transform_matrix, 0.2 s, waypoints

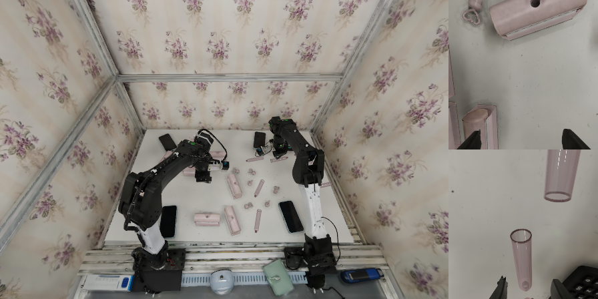R 498 -258 58, 8 -14 -99, 98 18 5, 39. L 326 111 133, 14 -24 -96, -99 2 -15, 70. Camera -133 56 875, 63 -2 -77, -2 -100 1
right matrix: -0.168 0.983 0.079 0.498 0.973 0.178 -0.143 -0.258 -0.155 0.053 -0.986 0.058; gripper: 0.039
left matrix: -0.057 -0.988 0.142 0.326 -0.970 0.021 -0.243 0.111 0.237 -0.151 -0.960 0.133; gripper: 0.070

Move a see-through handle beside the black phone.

right matrix: -0.216 0.975 0.054 0.501 0.943 0.223 -0.248 -0.277 -0.254 -0.002 -0.967 0.059
left matrix: -0.047 -0.994 0.098 0.280 -0.964 0.019 -0.266 0.114 0.262 -0.106 -0.959 0.136; gripper: 0.067
